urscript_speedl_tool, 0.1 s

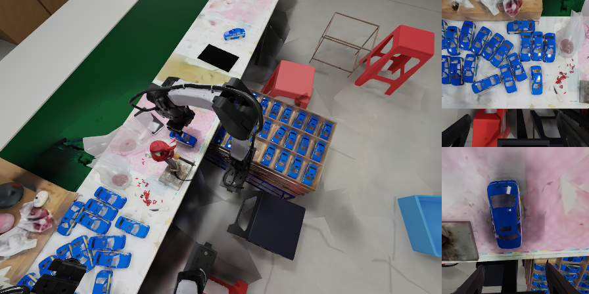R -157 694 352, 0 100 0, 45 0 89, 64. L -356 477 -142, -44 88 20, 39 -1 92, 92. Camera 1026, 0 93 36, 100 0 0

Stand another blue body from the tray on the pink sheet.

speedl(in_tool([-0.096, 0.098, 0.019, 0.02, -0.02, 0.48]), a=5) # right
rq_move(76) # right
speedl(in_tool([0.000, 0.000, 0.000, 0.00, 0.00, 0.00]), a=5) # left
rq_move(0) # left
